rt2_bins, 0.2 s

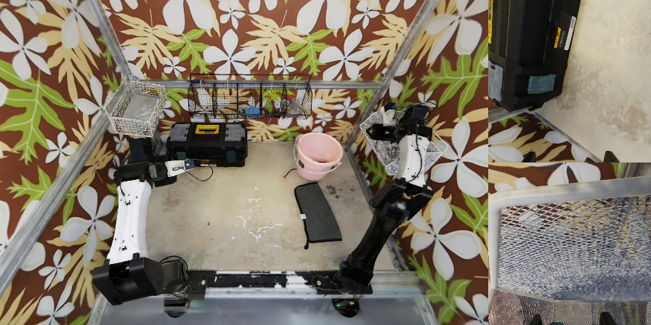R 547 -506 280, 77 5 -64, 1 -100 -6, 35. L 337 334 277, 64 -12 -76, -76 -21 -61, 45. Camera -116 65 882, 63 0 -78, 0 -100 0

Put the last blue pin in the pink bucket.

0 128 128 125 128 131 129 161 128 128 128 128 128 128 132
